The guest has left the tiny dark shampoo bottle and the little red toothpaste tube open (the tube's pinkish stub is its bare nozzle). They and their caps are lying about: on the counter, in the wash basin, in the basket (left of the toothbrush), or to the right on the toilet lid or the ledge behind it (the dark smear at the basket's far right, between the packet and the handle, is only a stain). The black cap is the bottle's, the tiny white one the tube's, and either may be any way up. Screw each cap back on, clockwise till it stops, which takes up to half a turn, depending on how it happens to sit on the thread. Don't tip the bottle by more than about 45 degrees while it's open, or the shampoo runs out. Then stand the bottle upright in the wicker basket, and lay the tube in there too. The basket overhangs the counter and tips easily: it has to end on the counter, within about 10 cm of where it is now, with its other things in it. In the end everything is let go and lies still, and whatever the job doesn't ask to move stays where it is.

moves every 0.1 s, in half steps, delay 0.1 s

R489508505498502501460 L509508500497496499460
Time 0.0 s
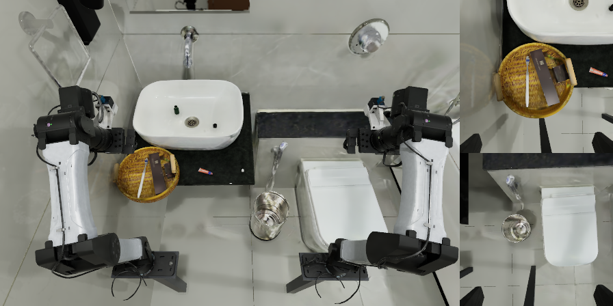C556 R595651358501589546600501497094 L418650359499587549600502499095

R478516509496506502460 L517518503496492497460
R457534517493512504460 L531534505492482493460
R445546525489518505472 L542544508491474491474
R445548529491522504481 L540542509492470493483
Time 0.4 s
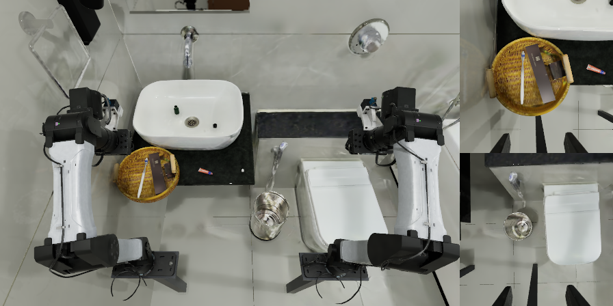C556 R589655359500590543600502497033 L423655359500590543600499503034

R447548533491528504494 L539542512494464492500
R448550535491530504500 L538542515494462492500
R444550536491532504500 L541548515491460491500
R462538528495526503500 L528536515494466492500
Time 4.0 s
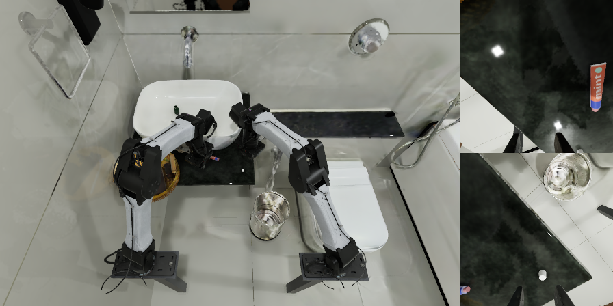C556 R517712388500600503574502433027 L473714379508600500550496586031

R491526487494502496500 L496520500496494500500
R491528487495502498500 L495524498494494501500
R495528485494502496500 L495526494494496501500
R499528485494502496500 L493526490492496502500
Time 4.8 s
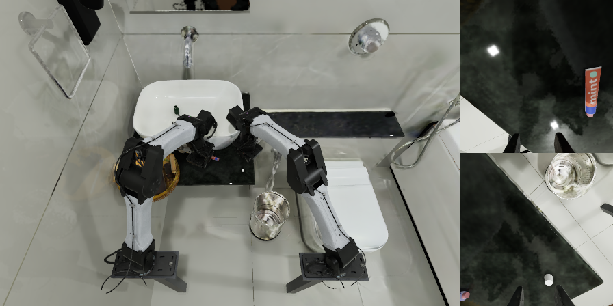C556 R515715387499600503574503433027 L473717380509600501549495587031

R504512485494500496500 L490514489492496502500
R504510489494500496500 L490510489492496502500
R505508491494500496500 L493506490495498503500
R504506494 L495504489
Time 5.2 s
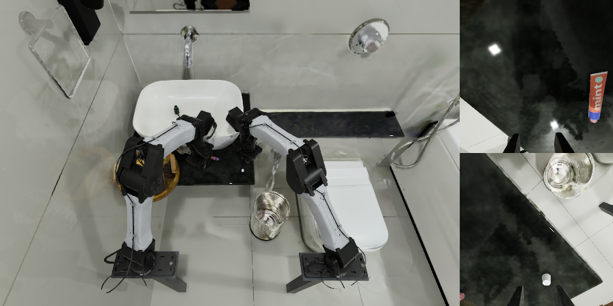C556 R515717386501600500574500433027 L473718380509600499548497588031

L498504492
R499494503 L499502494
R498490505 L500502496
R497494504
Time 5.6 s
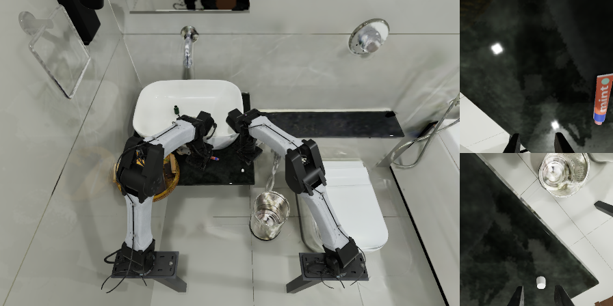C556 R516716385501600500574499433027 L472718379508600498548498588031

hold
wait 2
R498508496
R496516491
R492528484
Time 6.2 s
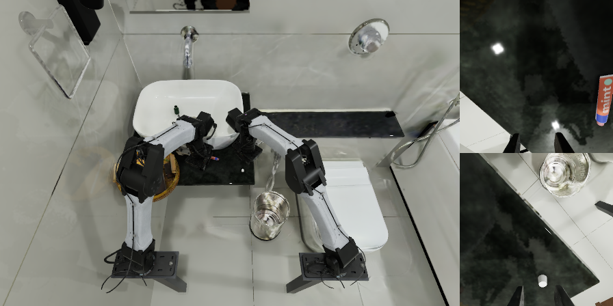C556 R515717385501600499574499433027 L472718379508600498548498588031

R488532481
R487522487506500504500
R485508496508502507500
R487498500510502506500
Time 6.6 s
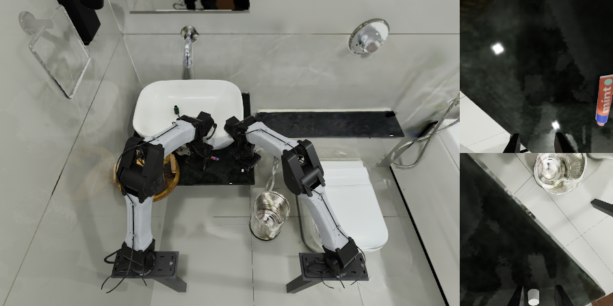C556 R515725381504600496574495433027 L472718379508600498548498588031

R486490503510502506500
R485494501510500506500
R485498496507500505500
R485502496506500504500
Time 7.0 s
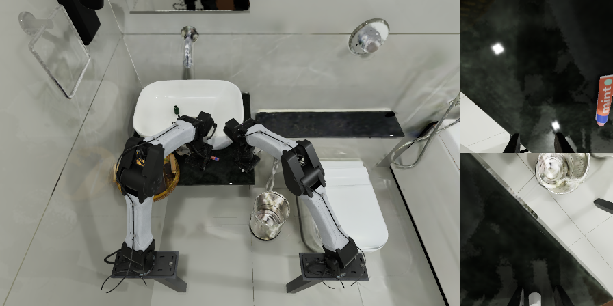C556 R514725381502600498573497432027 L472718379508600498548498588031

R487504495504500504500
R488504495
R493504495
R493502495
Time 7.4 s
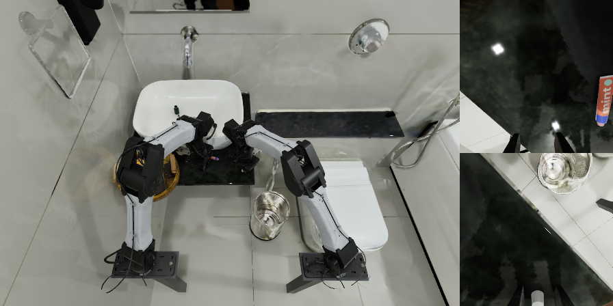C556 R513725381502600499573498432027 L472718379508600498548498588031

R493502495
R495502494501498502494
R495502494501498502494
R495502494501498502488
